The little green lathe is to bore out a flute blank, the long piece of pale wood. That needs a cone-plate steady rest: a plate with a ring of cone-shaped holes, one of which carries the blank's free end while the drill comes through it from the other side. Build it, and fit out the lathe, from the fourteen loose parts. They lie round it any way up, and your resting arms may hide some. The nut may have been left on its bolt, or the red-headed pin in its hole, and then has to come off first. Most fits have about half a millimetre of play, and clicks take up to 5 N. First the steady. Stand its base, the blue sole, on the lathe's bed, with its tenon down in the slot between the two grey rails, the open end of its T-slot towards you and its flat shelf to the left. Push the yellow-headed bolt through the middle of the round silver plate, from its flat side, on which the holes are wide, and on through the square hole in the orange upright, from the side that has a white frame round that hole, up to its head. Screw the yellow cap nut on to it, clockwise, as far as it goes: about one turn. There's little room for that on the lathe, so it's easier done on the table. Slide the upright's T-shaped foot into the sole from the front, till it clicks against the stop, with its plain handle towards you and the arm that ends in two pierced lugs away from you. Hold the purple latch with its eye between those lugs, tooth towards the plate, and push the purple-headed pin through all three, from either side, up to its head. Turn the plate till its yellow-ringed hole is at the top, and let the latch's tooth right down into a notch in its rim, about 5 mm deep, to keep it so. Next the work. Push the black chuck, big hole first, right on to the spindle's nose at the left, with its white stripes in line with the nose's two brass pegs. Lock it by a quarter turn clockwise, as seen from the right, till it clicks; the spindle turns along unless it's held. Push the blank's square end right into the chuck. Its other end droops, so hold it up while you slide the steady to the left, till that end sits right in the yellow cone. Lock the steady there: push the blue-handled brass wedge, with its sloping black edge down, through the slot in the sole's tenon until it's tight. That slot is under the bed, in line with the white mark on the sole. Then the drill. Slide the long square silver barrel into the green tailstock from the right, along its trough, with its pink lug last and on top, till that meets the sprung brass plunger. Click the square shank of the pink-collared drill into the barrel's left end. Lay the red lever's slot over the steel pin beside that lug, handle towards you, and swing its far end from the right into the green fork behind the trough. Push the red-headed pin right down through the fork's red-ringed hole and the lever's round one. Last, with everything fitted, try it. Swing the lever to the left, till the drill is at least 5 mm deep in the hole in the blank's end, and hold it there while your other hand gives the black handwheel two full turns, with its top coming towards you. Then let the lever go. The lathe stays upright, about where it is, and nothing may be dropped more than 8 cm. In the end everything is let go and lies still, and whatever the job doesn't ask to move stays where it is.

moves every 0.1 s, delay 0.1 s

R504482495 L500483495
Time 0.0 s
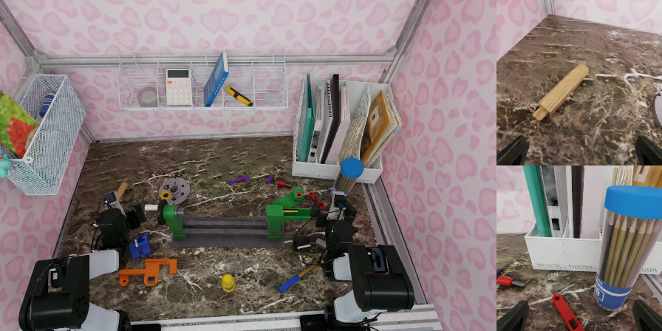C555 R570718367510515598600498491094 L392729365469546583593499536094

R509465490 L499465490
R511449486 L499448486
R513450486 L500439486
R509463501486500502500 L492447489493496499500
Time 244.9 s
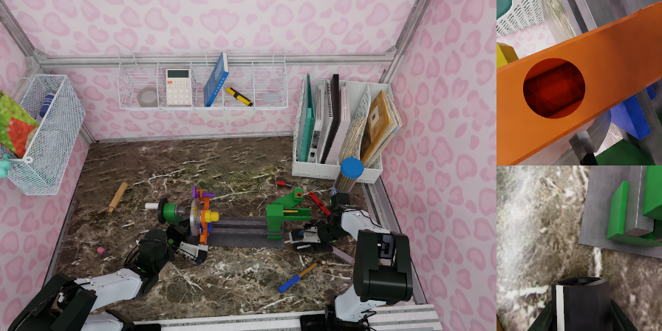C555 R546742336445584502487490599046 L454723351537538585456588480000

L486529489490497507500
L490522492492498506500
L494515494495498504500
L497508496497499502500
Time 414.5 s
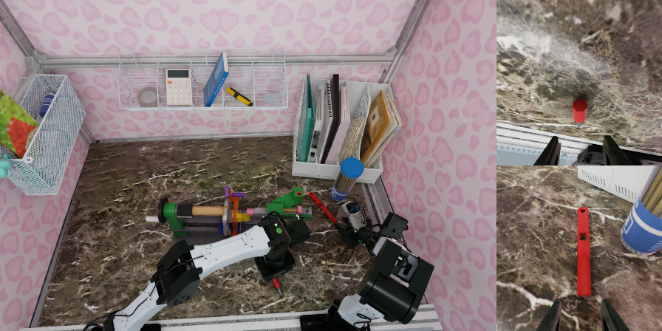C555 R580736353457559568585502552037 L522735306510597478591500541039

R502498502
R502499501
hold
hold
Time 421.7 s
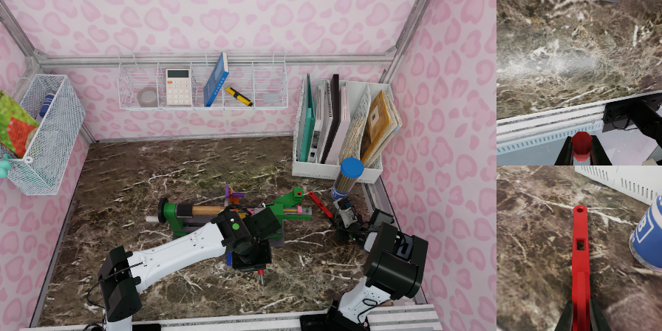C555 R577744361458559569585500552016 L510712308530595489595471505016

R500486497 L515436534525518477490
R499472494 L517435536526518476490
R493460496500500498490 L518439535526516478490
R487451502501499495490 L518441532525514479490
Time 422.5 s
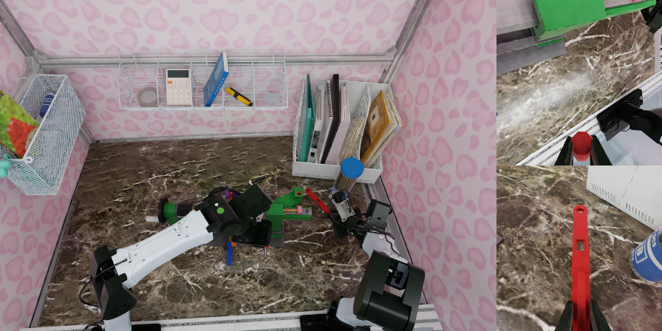C555 R571730358462566565584496553016 L515699323547588505585456470016

R487451505498514495490 L520448534526511482490
R488449502497519495490 L523448537528512481490
R494460501499517497490 L519454530524509483490
R497459498500521499490 L521455533525510484490
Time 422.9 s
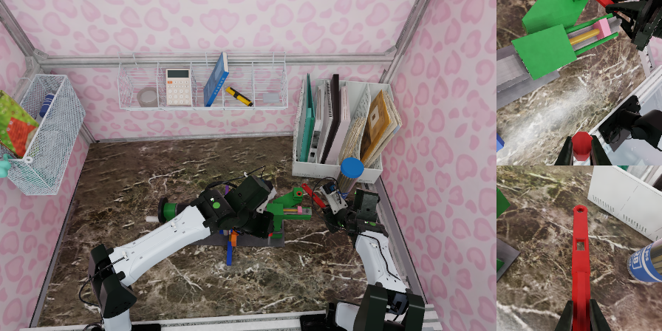C555 R564718358473572564588491547016 L518693330555583513578455456015

R498460495501524499490 L523456536528510484490
R493453492503526500490 L525456540531511484490
R493445491506528500490 L525456542532511484490
R496447488508530502490 L524457541534511484490
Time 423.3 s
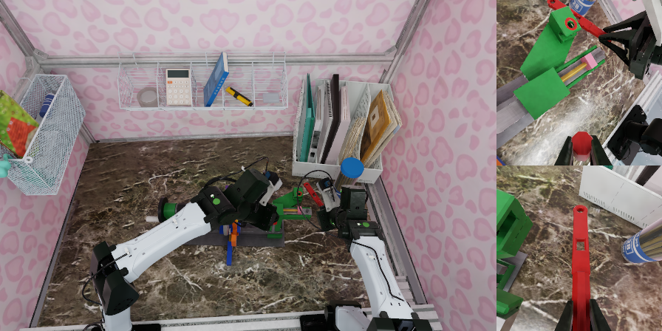C555 R560710353488576563594489531016 L522691338561576521570460442015

R496452485509531503490 L524458540535511484490
R492459480512531504490 L522460537536510485490
R490461478516531505490 L520463535535509486490
R487466477520527507490 L517465531533507487490
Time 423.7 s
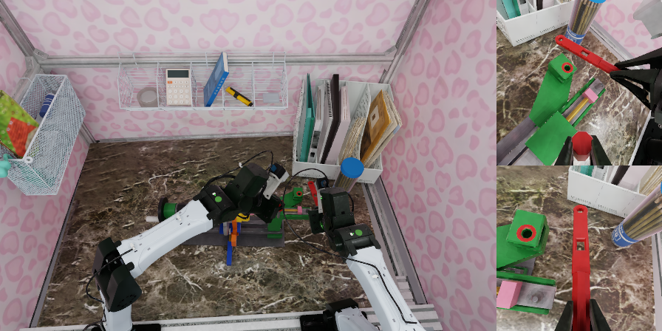C555 R555700346504575566598486511016 L526689347568567531561471427015

R489469481521524509490 L514464527531506487490
R492475485521520510490 L511462523528505488490
R496482490517517509490 L509460520524504488490
R497489494515513509490 L507460518523503488490
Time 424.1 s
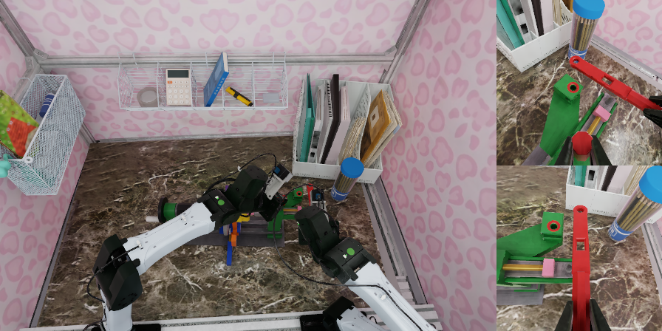C555 R548695337511566574599488496016 L529691352572559537556484419015

R496491497514510509490 L505462516521502489490
R495492498513508509490 L504463514520501490490
R494491499513506509490 L503463512518501490490
R494490500512505509490 L502463511517501491490
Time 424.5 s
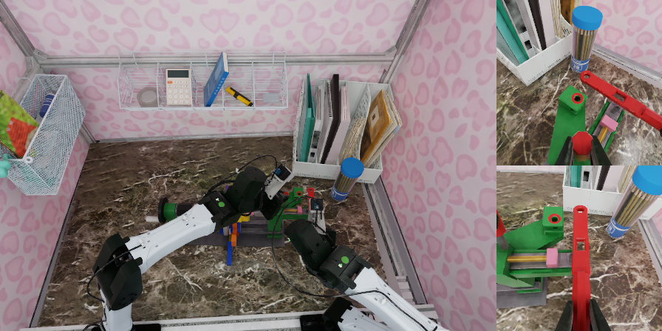C555 R547697334514562577599489490016 L530691355574553541553491416015

R494491501511504509490 L501464510516501491490
R493490501511504510490 L500465510515500491490
R492490501511503510490 L499465510515500491490
R493489503510503509490 L499465509514500492490
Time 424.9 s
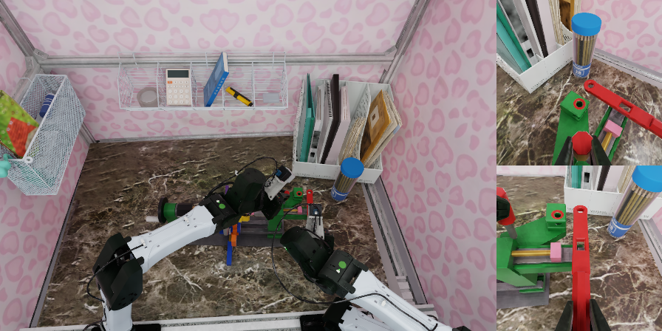C555 R545698332514560579599491490016 L531691356575549543552495415015

R495488505509504509490 L498464508512500492490
R496487506509504509490 L498463508511500492490
R496487506508503509490 L498463507511499492490
R496488505508502508490 L498463507510499492490
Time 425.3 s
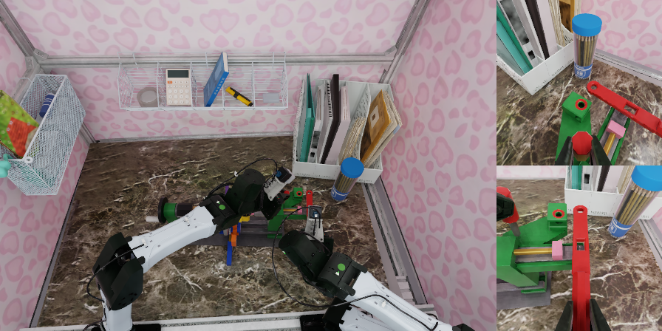C555 R545698331514558580599492489016 L531691356575549544551498414015

R495488506508502508490 L499464505509500492490
R496489505507502507490 L500464504508500492490
R496492504505502506490 L500468502507500493490
R497495503503501504490 L500477500505500495490
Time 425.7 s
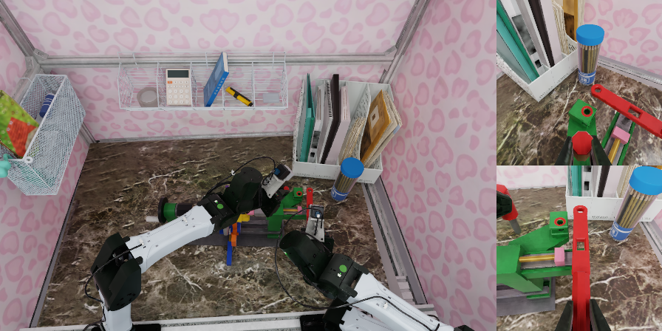C555 R545696332513555582599497487016 L531686358577544547552501414015

R498497501 L501489500502500497490
hold
L501506499
L501506499
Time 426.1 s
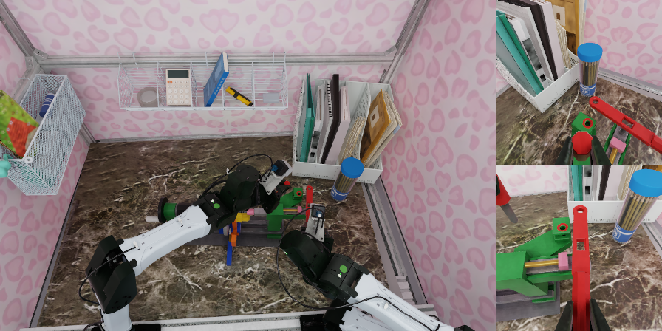C555 R544695333512554584599500486016 L531680358579538549552503415015

L501506499
L501506499
L501506499
L501506499
L501506499
L501506499
L500506500
L500505500
L501505500
L501504500
L501504500
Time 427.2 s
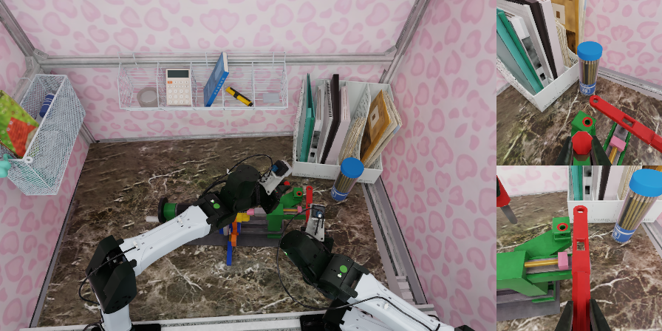C555 R544695333512554584599500486016 L531681358578539549552503415015

L501503501
R500503499 L501503501
R499507498 L500503501
R499510498 L501502500
R500514499
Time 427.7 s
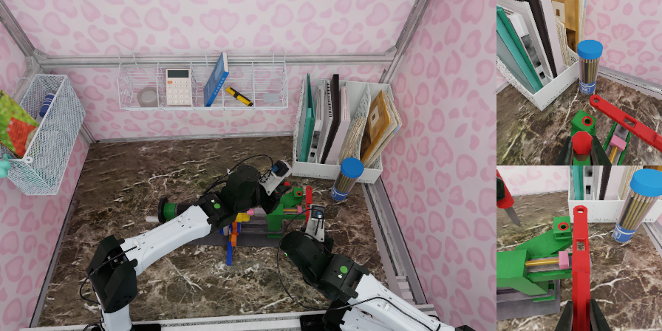C555 R544696332511554584599500487016 L531682358578539549552502415015

R501512501
R500509502
R500507502
R500508502
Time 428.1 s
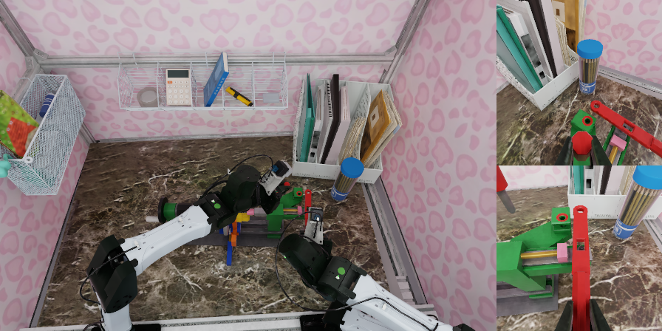C555 R544699332511555583599499487016 L531682358578539549552502415015

R500509502
R500508502
R500508502
R500508501
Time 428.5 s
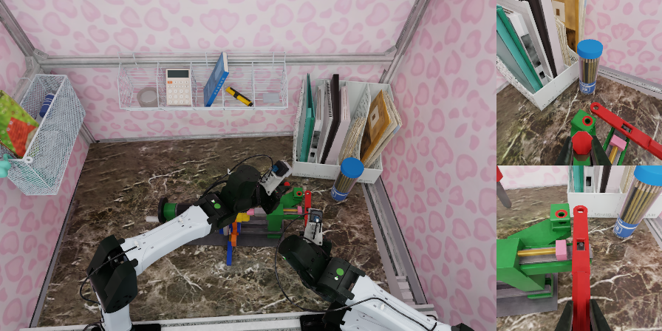C555 R544701332512554583599499487016 L531682358578539549552502415015

R500509501
R499509501
R499507502
R499505502
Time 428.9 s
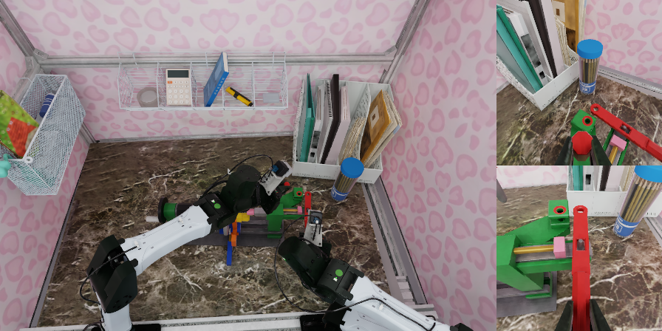C555 R544703332512554583599499487016 L531682358578539549552502415015

R499503502
R499503501
R499503501
R500503501
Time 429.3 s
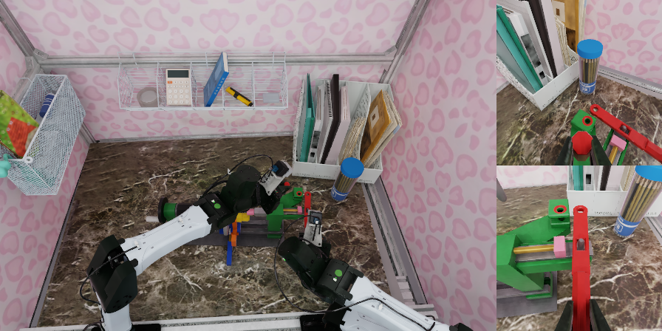C555 R544703332512554583599499487016 L531682358578539549552502415015

R500502501
hold
hold
hold
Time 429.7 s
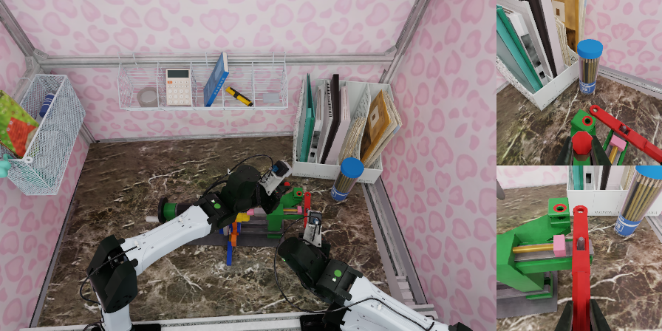C555 R544704332512554584599500487016 L531682358578539549552502415015

R502500500499495500490
R505500500499490500490
R506500500499485500490
R505500500499481498490
R501501500499479496490
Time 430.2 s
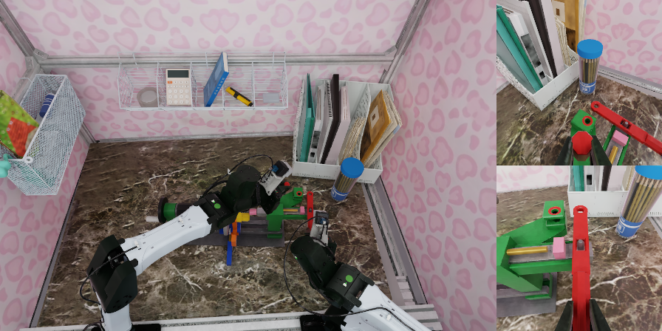C555 R547703332505553585600504491016 L531682358578539549552502415015

R497502501498476495490
R495502500498475496490
R495502500499474496490
R493501500500473497490
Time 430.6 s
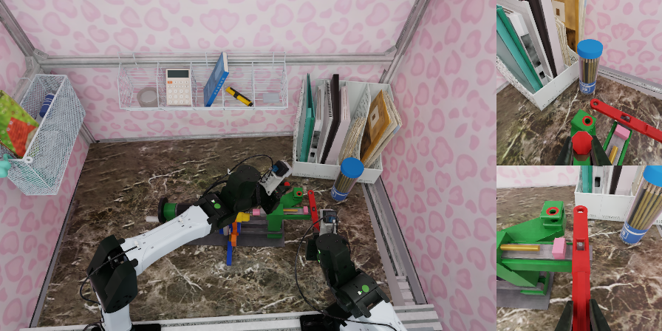C555 R551703333494553584600503505016 L531682358578539549552502415015

R492501501500473497490
R492501502500473497490
R492500502501473498490
R489499502501478498490
